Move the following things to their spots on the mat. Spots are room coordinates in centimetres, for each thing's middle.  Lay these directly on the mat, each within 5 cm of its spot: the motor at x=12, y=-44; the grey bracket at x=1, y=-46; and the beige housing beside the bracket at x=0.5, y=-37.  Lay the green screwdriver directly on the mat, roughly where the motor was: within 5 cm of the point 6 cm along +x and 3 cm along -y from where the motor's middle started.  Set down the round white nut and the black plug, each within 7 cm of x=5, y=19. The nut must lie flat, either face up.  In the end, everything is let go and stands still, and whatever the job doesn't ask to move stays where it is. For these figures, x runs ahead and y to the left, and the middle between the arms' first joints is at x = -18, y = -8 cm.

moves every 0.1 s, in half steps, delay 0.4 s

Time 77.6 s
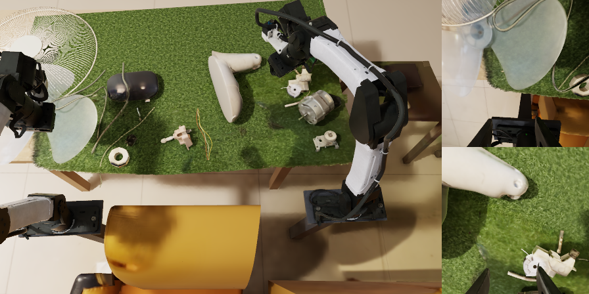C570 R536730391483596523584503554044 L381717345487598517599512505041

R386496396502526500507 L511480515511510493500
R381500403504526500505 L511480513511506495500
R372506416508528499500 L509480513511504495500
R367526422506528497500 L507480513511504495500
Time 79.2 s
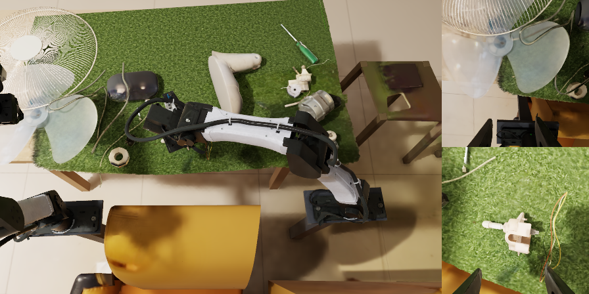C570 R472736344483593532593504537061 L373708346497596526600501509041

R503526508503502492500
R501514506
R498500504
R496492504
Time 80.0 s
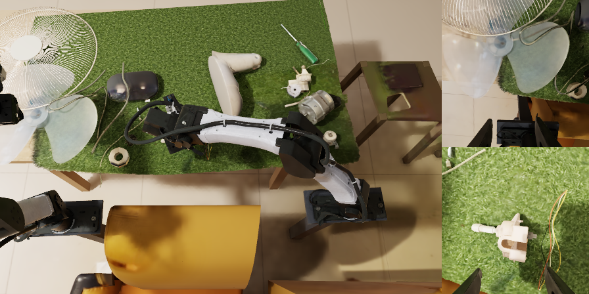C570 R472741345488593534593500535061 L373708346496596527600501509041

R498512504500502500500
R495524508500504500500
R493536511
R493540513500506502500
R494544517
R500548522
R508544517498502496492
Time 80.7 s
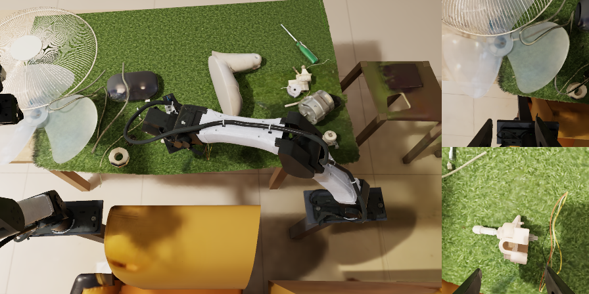C570 R471743346488593534594499535061 L373708346496596527600501509041

R513536509499502494492
R514524503499500494495
R512520501
R512520501
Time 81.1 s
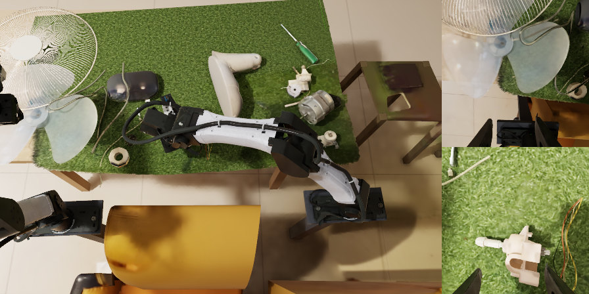C570 R469747349486593535594502533058 L373708346496596527600501509041

R512520501
R510516501498500496491
R508510503498500498491
R504506502
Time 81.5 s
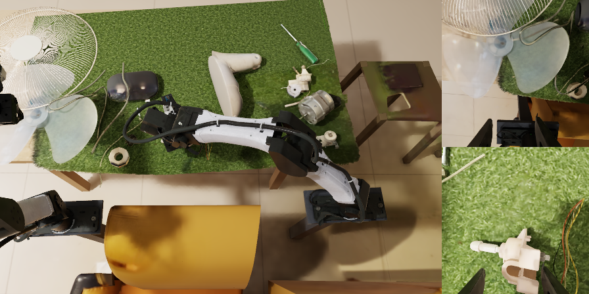C570 R469748349487593535594501533054 L373708346496596527600501509041

R502504500
hold
hold
R498500498500500500460
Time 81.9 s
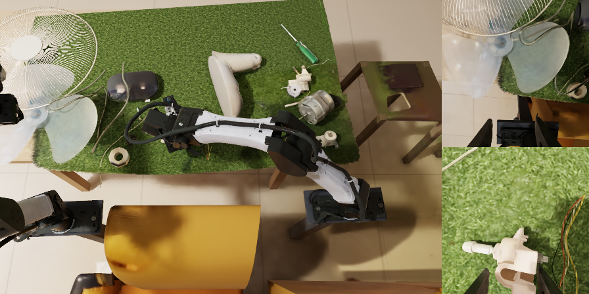C570 R470750349488593534595500533046 L373708346496596527600501509041

R498498498500500500460
R498500498500500500464
R498498498500500500464
R498500498500500500464
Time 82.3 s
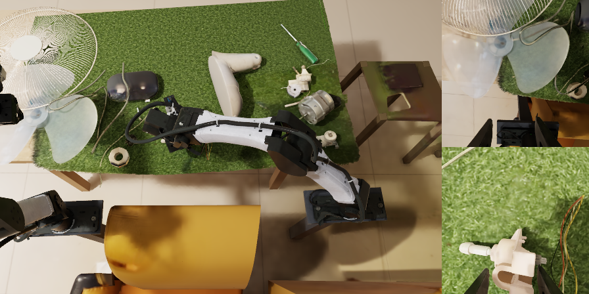C570 R470750349488593534595500533042 L373708346496596527600501509041

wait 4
R498476500
R496454502
R510434501
R520420500501500508490
R567420489501500508490
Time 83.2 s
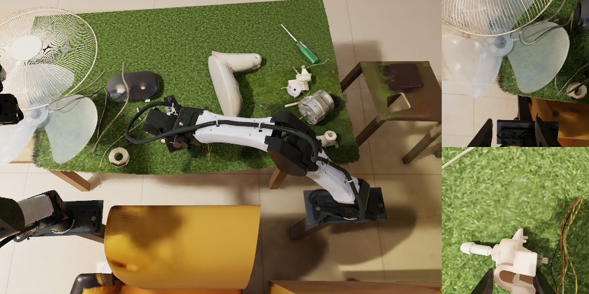C570 R471750349489593534595499533037 L373708346496596527600501509041

R608410483501498512490
R639410482500498516490
R656422484501498514490
R667446483501498510490
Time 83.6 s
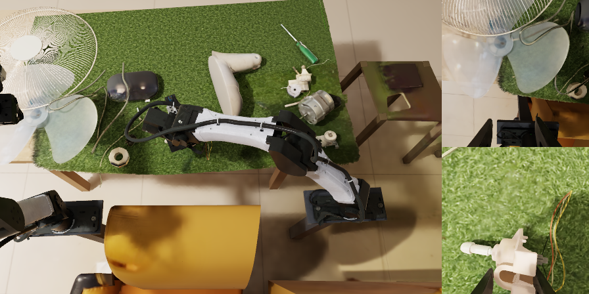C570 R475748348494594533594495533037 L373708346496596527600501509041

R669464483501496510490
R670478487501496508490
R670486493501496508490
R657496496501494508490
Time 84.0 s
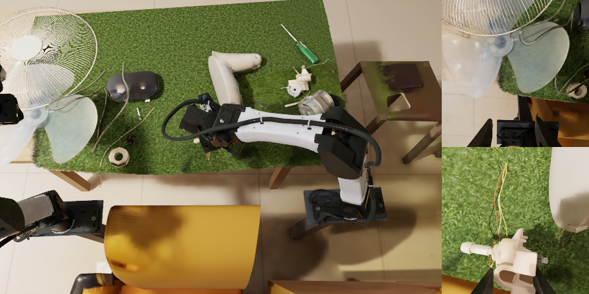C570 R499739345492594533595497532037 L373708346496596527600501509041

R649506497501492508490
R625516499503490506490
R607526497503488506490
R569540495502488504490
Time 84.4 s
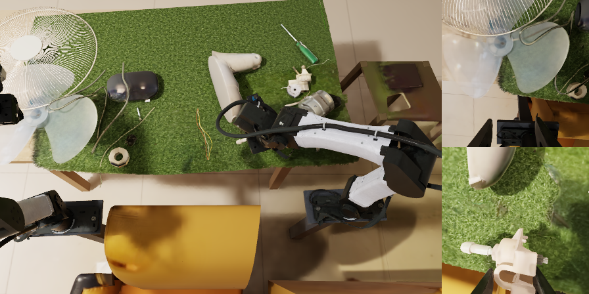C570 R534738344492594533596498529037 L373708346496596527600501509041

R541550492502486504490
R515546493500488504490
R505538492500490504490
R496520496501492506490
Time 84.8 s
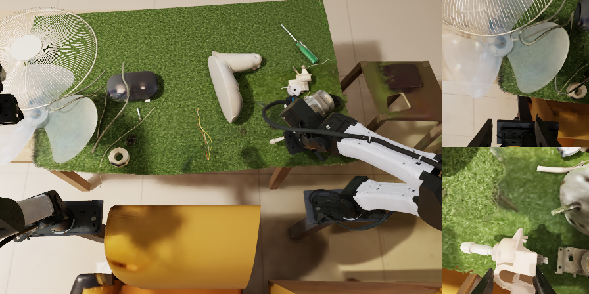C570 R555743344492594534596499527037 L373708346496596527600501509041

R499510492500496504490
R499502494
R498500496
R496500496499498506522
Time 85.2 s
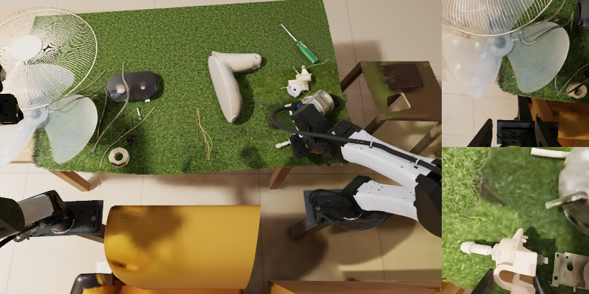C570 R557750344490593534595499532037 L373708346496596527600501509041

R496500496499498506522
R498500496500498504519
R498496498
R498496502
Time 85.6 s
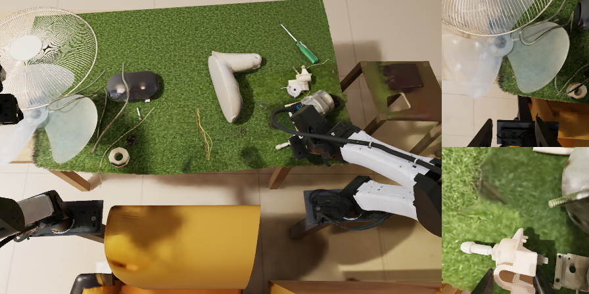C570 R557750344490594534595499532039 L373708346496596527600501509041

R498498502
R500486496
R503474492
R503454488
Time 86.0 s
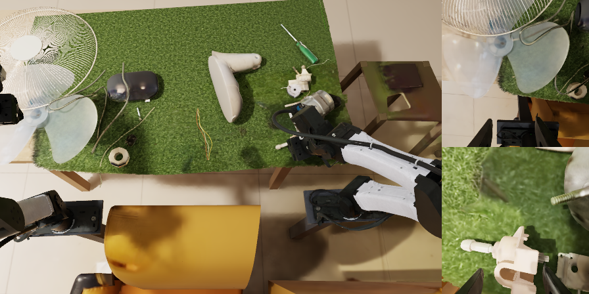C570 R557751343488594533595500533057 L373708346496596527600501509041

R497432492
R495394491505500507500
R497366488507500507500
R497366486509500509500
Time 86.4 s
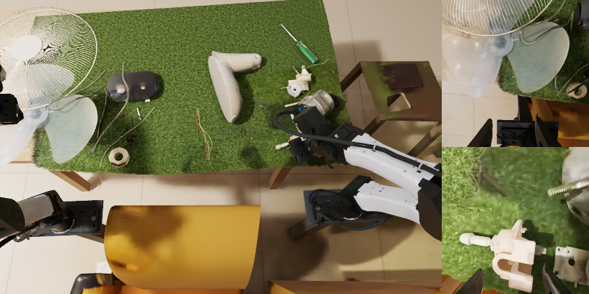C570 R559749341490595531595499533057 L373708346496596527600501509041

R499380488509502509500
R497426494507502507500
R492458503506502505500
R492480503
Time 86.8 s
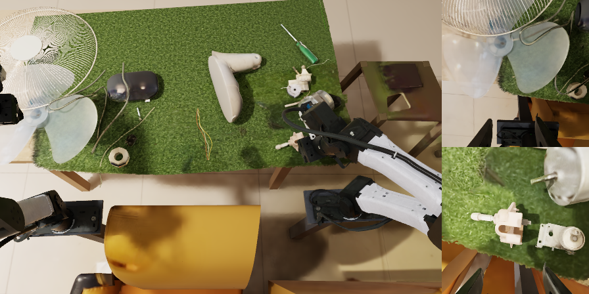C570 R561735337491595530594499533057 L373708346496596527600501509041

R494484501
R492484503
R492484503
R496486504
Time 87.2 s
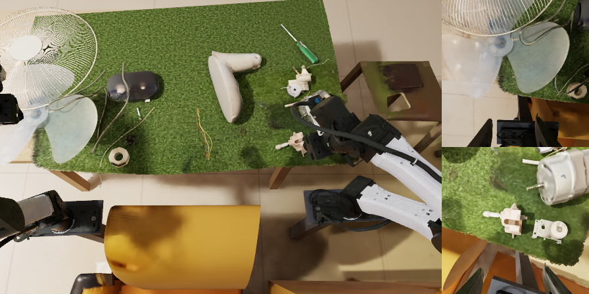C570 R562725336488594532594501533057 L373708346496596527600501509041

R500492504
R502496502
hold
hold
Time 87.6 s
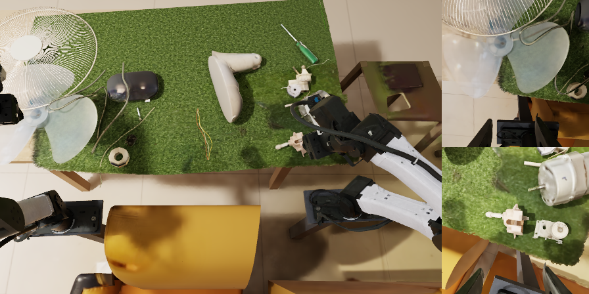C570 R561723336487594533594502533057 L373708346496596527600501509041

hold
hold
hold
hold
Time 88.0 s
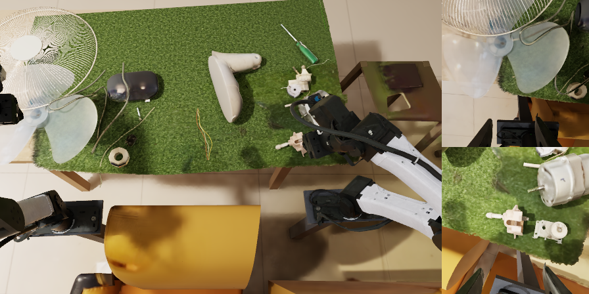C570 R561723336488594533595501532057 L373708346496596527600501509041

hold
hold
hold
hold
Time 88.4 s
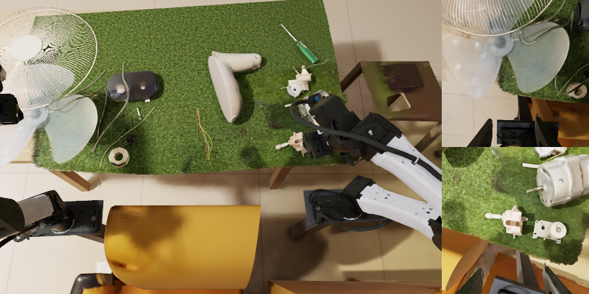C570 R561723336488593533595501532057 L373708346496596527600501509041

hold
hold
hold
hold
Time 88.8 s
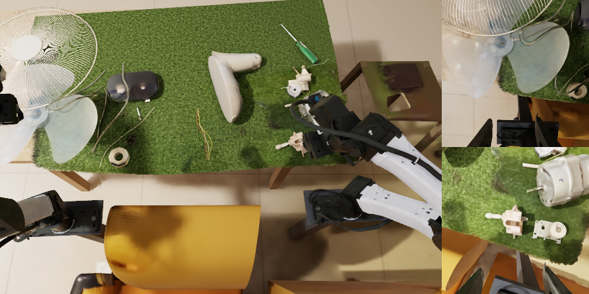C570 R561723336488593533595501532057 L373708346496596527600501509041

hold
hold
hold
hold
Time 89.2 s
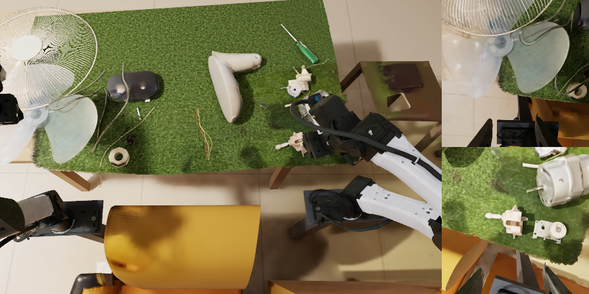C570 R561723336488593533595501532057 L373708346496596527600501509041

done
